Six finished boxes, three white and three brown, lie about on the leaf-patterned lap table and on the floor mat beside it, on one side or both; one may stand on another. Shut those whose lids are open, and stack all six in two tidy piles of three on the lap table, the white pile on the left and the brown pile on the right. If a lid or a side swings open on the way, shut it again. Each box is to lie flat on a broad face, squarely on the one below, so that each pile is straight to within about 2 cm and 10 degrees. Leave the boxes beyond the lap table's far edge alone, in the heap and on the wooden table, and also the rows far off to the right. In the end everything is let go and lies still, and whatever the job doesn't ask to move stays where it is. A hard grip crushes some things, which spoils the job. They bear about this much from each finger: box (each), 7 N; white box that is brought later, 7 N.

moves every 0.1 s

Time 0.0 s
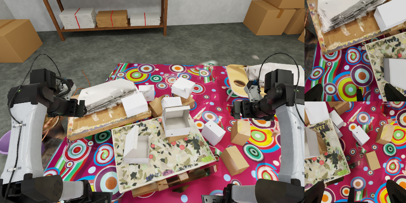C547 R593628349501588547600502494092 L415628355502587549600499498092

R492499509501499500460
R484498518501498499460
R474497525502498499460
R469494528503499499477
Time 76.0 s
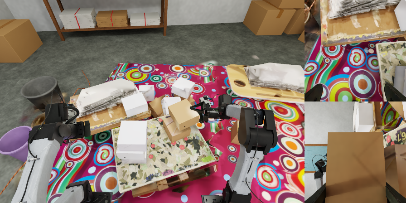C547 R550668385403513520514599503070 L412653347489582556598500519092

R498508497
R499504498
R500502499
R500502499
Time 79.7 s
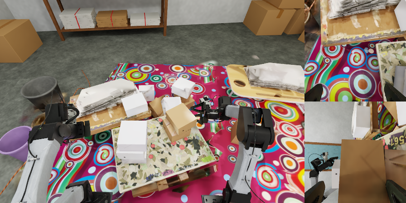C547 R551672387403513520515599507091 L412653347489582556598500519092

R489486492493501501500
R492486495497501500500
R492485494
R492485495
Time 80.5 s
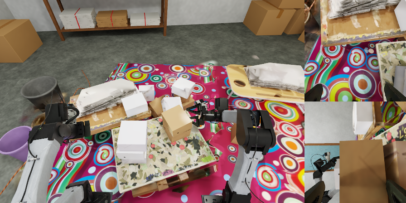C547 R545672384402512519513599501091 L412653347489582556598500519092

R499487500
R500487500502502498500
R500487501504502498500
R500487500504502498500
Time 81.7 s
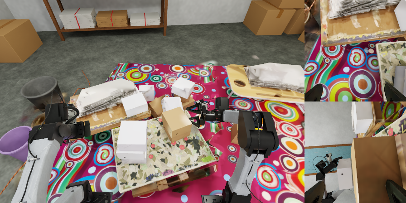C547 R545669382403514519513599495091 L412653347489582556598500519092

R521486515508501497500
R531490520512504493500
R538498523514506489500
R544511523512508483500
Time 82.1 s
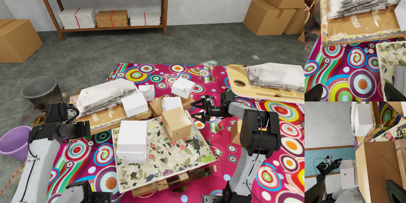C547 R552663385405520523519598497091 L412653347489582556598500519092

R548519522509509479500
R536519517508507483500
R538521516506507482500
R541523513503508481500
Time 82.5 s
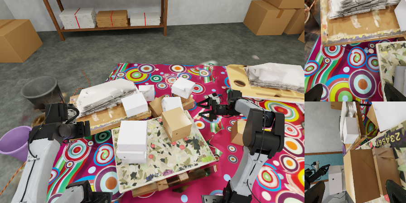C547 R561666388410532531534594501091 L412653347489582556598500519092

R538518513503507484500
R542519512502507483500
R544519511501507482500
R541517510502506484500
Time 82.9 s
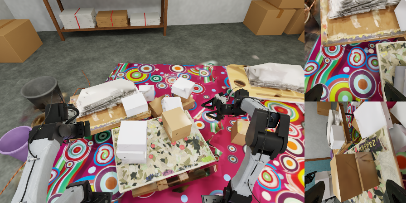C547 R573670390421548538551586498091 L412653347489582556598500519092

R545520509501507483500
R547521508500507482500
R545520508500506483500
R548521508500506483500
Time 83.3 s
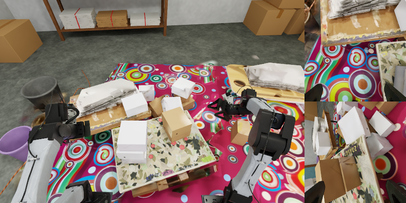C547 R585673392433560544565576495091 L412653347489582556598500519092

R550523507500506482500
R549525506499506483500
R551528506499506483500
R552529508499506482500
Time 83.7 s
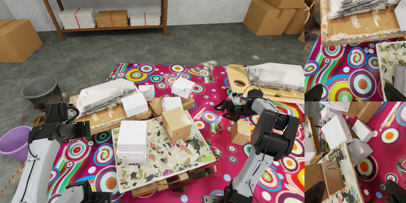C547 R597678393447570548576564491091 L412653347489582556598500519092

R553529508499506482500
R553529508499506482500
R554530507499505482500
R555531506499505482500
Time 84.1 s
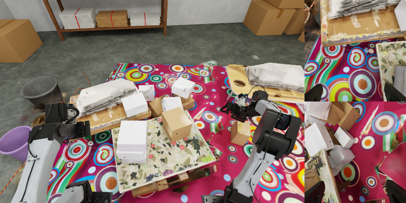C547 R609683394461576552584552487091 L412653347489582556598500519092

R542525504498504487500
R541525503498504487500
R544526505499504486500
R551530505499505484500
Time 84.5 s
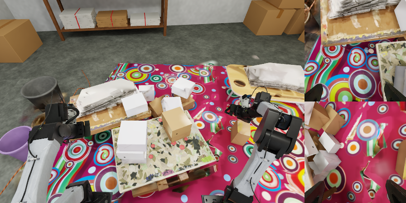C547 R619688396475580554590540484091 L412653347489582556598500519092

R541527501497504489500
R541528500497505488500
R545527503498505486500
R551531502498506484500
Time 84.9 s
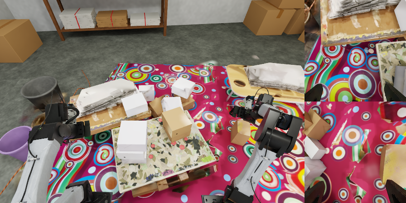C547 R632694398490582556594526479091 L412653347489582556598500519092

R540529497496505489500
R539531496496505489500
R542532497497506487500
R545537496497507487500
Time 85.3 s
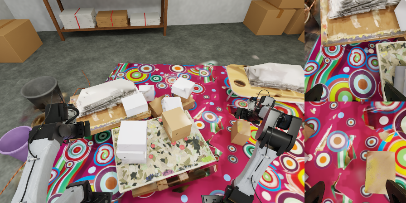C547 R642698400504581558596513475091 L412653347489582556598500519092

R539546490494507489500
R531548488493506492500
R523547487493504494500
R518544486493503496500
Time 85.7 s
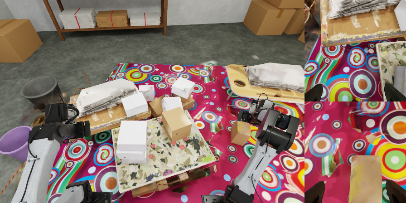C547 R650705400515580558595504470091 L412653347489582556598500519092

R515538486494503498500
R512535486494502499500
R509534487495502500500
R508535487495502501500
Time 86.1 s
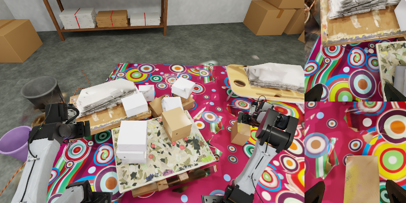C547 R652709400518580558595501469091 L412653347489582556598500519092

R507536487494502501500
R507536487494502501500
R507535487495502501500
R506534487495501501500
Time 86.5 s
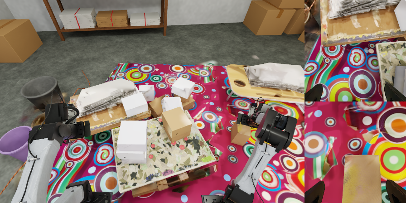C547 R652712400519580558595501468091 L412653347489582556598500519092

R505531486494501502500
R506528487494501502500
R506525487495501501500
R506525487495501501500
R506525487495502501500
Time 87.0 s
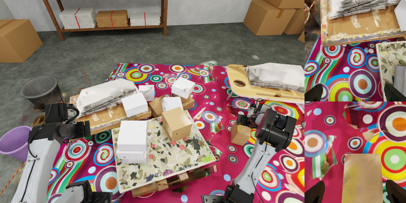C547 R652714400518580557595501469091 L412653347489582556598500519092

R506524487495502501500
R505521489496501501500
R503512493
R501504498
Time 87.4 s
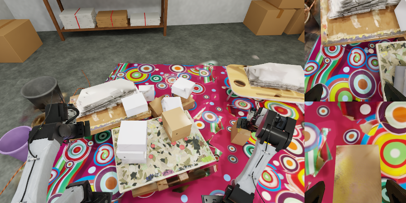C547 R654720396518583553594500467091 L412653347489582556598500519092

hold
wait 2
R500502500500501501500
R501505500499503501500
R502508499499504501500
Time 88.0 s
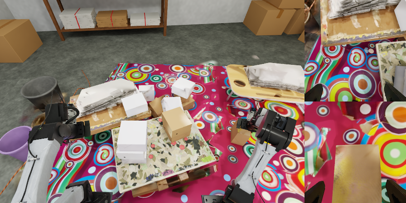C547 R654721396518583553594500467091 L412653347489582556598500519092

R503507499499504500500
R502505501500503500500
R502505502
R500508501
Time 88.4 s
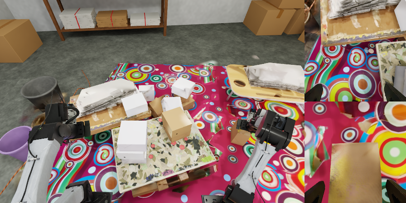C547 R654723396520583552594499466091 L412653347489582556598500519092

R500509501
R500509501
R499509501
R500509501
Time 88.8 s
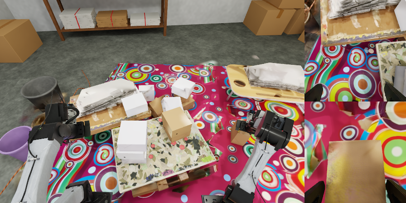C547 R654726396520583552594499466091 L412653347489582556598500519092

R500508501
R499508501
R500508501
R500509501
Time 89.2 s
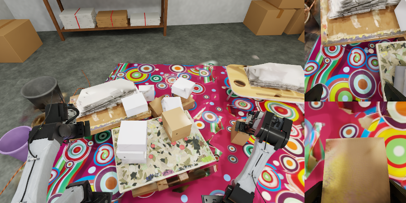C547 R654729396520583552594499466091 L412653347489582556598500519092

R500507501
R500504501
hold
R501499502
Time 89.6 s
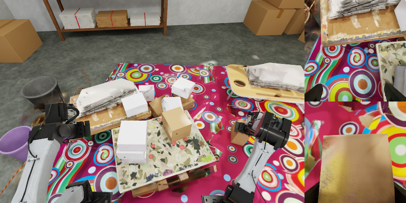C547 R654730395520583552594499466091 L412653347489582556598500519092

R500499502
R500499502
R500499502500501500488
R500499502500500500488
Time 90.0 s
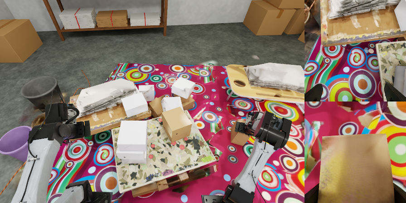C547 R654730395520583551594500465084 L412653347489582556598500519092

R500499502500500500494
R500499502
R500499502
R500499502
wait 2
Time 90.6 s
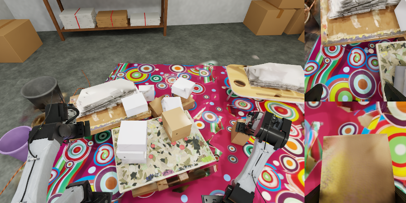C547 R655730396520583552593500464081 L412653347489582556598500519092

hold
hold
R500499500500500500505
R501499500500500500505
hold
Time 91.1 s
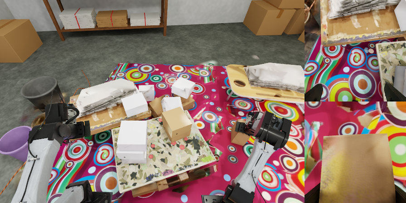C547 R655730396520583551593500464085 L412653347489582556598500519092

hold
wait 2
R500500500500499500493
R499500500500499500493
hold
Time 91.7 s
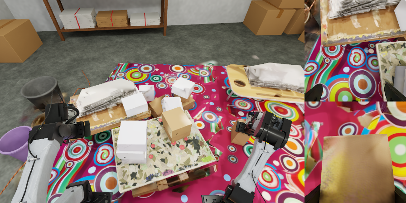C547 R655730396520583551593500464081 L412653347489582556598500519092

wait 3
R500491500
R500482500
R500469500
R501455501
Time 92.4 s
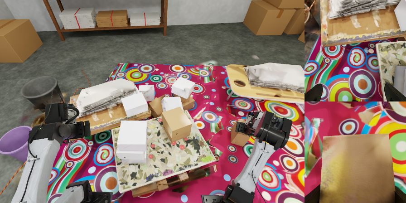C547 R654730394518585549593500464081 L412653347489582556598500519092

R503442505504500497500
R507431510506500495500
R508432511507500495500
R508438510506500495500
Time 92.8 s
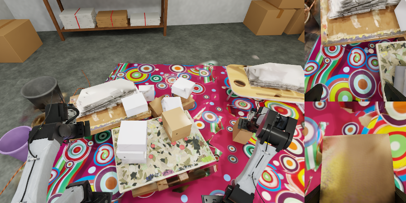C547 R653718394517587547593501464081 L412653347489582556598500519092

R507452509506500496500
R506464508506500496500
R505470508505500496500
R504472507505500496500
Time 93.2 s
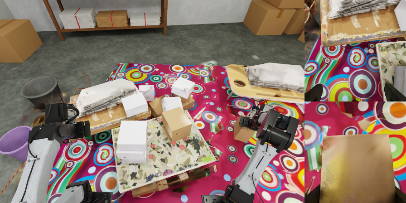C547 R653715394517586548593501464081 L412653347489582556598500519092

R505472507505500496500
R506472506505500496500
R505475506505500497500
R503483504503500498500
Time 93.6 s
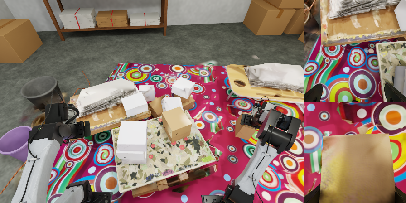C547 R654709395519584550593500464081 L412653347489582556598500519092

R501493502
hold
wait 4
R500502500
R500503499
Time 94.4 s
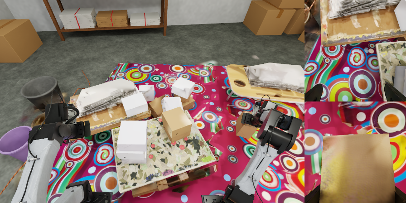C547 R655707396520583552593499464081 L412653347489582556598500519092

R499503499
R499503499
R499503499
R499503499
R499503499
R500503499
R500503499
R499503499
R499503500
R490492500502502502500
R482482501505504503500
R468467500510509505500
R456452504516511507500
R447443505520513509500
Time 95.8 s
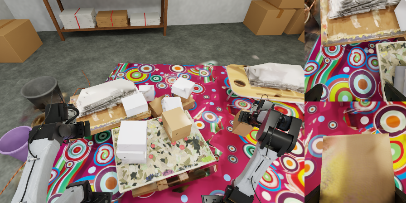C547 R648701395521580556591504460081 L412653347489582556598500519092

R446443503521514511500
R445450498520515513500
R444454496520515515500
R444456494520514515500
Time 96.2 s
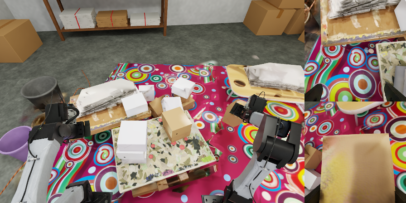C547 R628680397521565573585525453081 L412653347489582556598500519092

R446456493520514516500
R447457491520513516500
R447459490520513517500
R447462488519512518500
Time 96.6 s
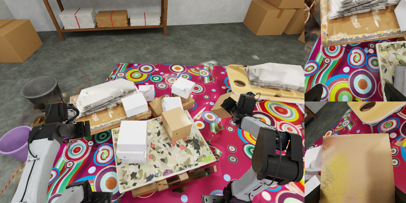C547 R608664396520550584576546455081 L412653347489582556598500519092

R447464486519512518500
R455471485517511517500
R463477485515511516500
R469482485513510515500
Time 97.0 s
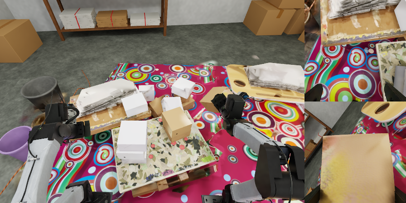C547 R591653394519536591565565461081 L412653347489582556598500519092

R481491488508508511500
R481491487508507511500
R477490486509507512500
R468487483511506513500
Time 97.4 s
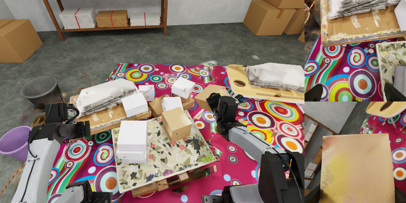C547 R582648391519529594556575466081 L412653347489582556598500519092

R466485481512507514500
R468487479511507515500
R471490479511508515500
R473493477510508516500
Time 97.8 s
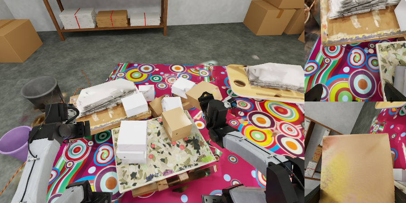C547 R569642386517520597546585475081 L412653347489582556598500519092

R473496475509508516500
R473496473509507516500
R474497471509507516500
R476500470508508516500
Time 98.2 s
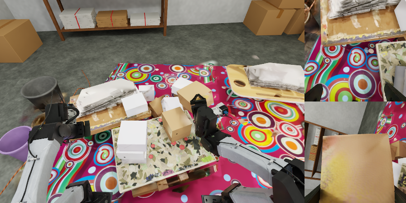C547 R555638378516511598530594484081 L412653347489582556598500519092

R476503469507508516500
R488505477505508512500
R490509476504508511500
R488513473504507511500
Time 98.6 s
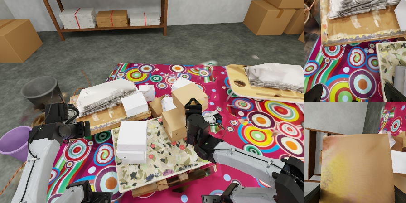C547 R548637372518507598518598490081 L412653347489582556598500519092

R480516468504505511500
R486524472503506509500
R492531479501506506500
R497535484499506503500
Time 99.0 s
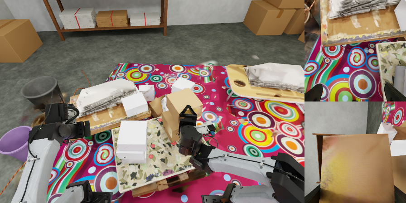C547 R540641363519503598505600496081 L412653347489582556598500519092

R498531486499505502500
R500523490499504501500
R502522493499503499500
R503521495
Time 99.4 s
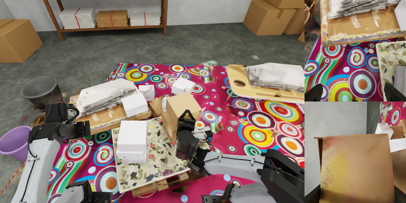C547 R539644360522502598501600498081 L412653347489582556598500519092

R502524495497501497500
R501523495497500497500
R500522495498500498500
R500522496498500498500
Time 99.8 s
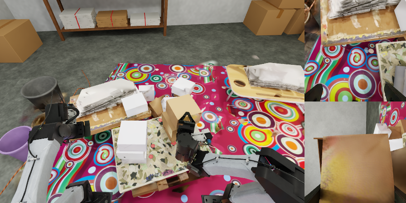C547 R539648360522502597501600497081 L412653347489582556598500519092

R501522496498500497500
R501518496498500497500
R501516496497500497500
R501513496497500497500
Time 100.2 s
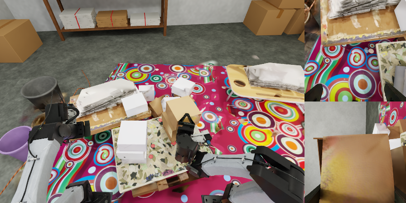C547 R539650360522502597501600497081 L412653347489582556598500519092

R501513496498500497500
R501511496
R501511496498500497500
R501510498498500497500
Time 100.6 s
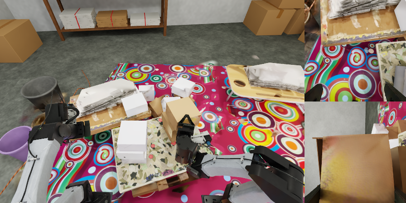C547 R539651359522503597501600497081 L412653347489582556598500519092

R501506499
R500505499
hold
hold
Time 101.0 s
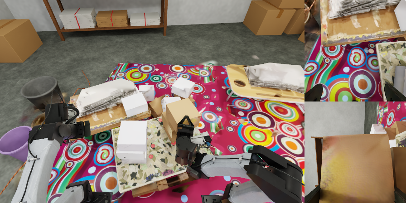C547 R539653359522504597503600496081 L412653347489582556598500519092

hold
hold
R501503500500499500500
R501507499500497500500
R501511499499497499500
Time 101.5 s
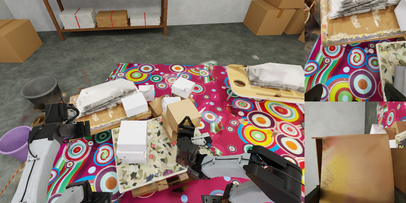C547 R540654358522503597502600496081 L412653347489582556598500519092

R499512500499496499500
R498510501499496500500
R497508502500497500500
R497504502500497500512
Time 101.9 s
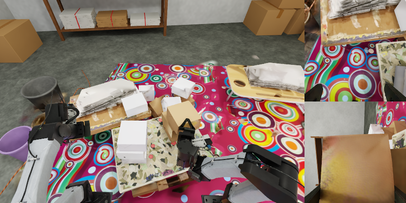C547 R540657358521503598503600496083 L412653347489582556598500519092

R497503503499498499512
R498501502499498499507
R497500502
R497500502
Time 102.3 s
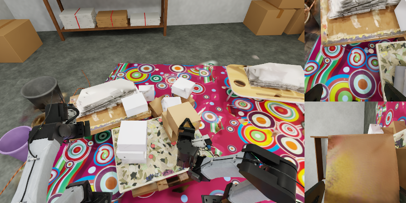C547 R540658358521504598503600496091 L412653347489582556598500519092

R497500502
R499501500
R500503497
R505503489
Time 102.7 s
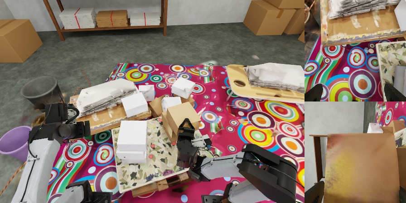C547 R540658358520504598504600495091 L412653347489582556598500519092

R508503481
R509494479
R511487480502501503500
R511479486502503504500
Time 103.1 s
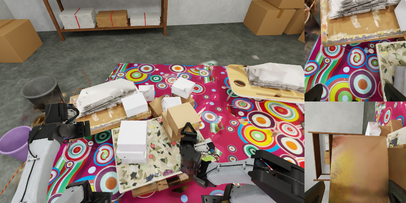C547 R541658352516505599506600494091 L412653347489582556598500519092

R510474492502503503500
R505473501503503504500
R499472508503503505500
R495478516503502504500
